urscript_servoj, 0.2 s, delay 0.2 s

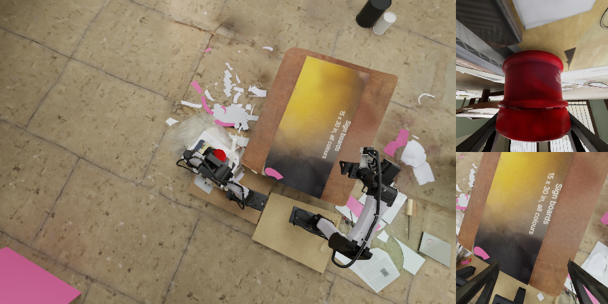R joints -9 76 83 -66 -16 -20, 315 -189 245, 53 21 -82, 30 -95 -5, 92. L joints 75 127 66 -49 40 -62, 177 437 -61, 55 -40 -73, 59 81 0, 80. Camera -25 300 1239, 19 7 -98, 35 -94 0
servoj([-0.1513, 1.3215, 1.4438, -1.1557, -0.2814, -0.3565]) # right
rq_move(0) # right
servoj([1.3064, 2.2100, 1.1554, -0.8507, 0.6976, -1.0741]) # left
rq_move(32) # left

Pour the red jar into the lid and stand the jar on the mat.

servoj([-0.1214, 1.3211, 1.3427, -1.0192, -0.3726, -0.4234]) # right
servoj([1.2691, 2.1058, 1.2162, -1.0167, 0.6875, -1.0678]) # left
rq_move(74) # left
